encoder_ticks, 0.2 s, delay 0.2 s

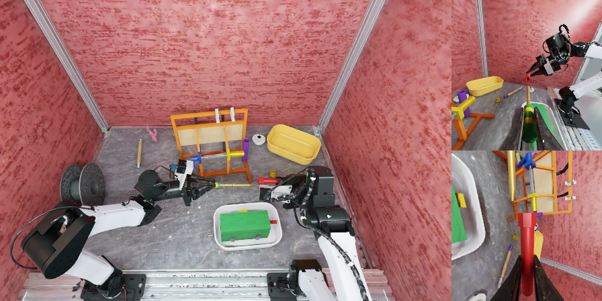R joints 1 44 46 -38 -20 -86, 259 -240 242, 76 35 -55, 60 -5 80, 17. L joints -35 87 34 62 48 -15, 247 -19 253, 11 -99 10, -98 -10 15, 16. Camera -131 -60 883, 63 -1 -77, -1 -100 0
2060,2548,2577,1612,1821,1074,17,1647,3040,2440,2748,2598,1878,16

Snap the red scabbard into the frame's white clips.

2060,2547,2577,1612,1821,1074,3,1635,3063,2471,2778,2587,1866,0
